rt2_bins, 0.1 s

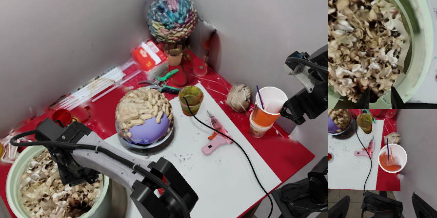R 162 -171 301, 47 15 -87, 30 -95 0, 91. L 232 377 139, 11 4 -99, 0 -100 -4, 28. Camera -227 327 1138, 49 -19 -85, -36 -93 0

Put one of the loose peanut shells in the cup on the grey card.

0 128 128 128 128 128 128 1 129 130 128 129 128 126 177
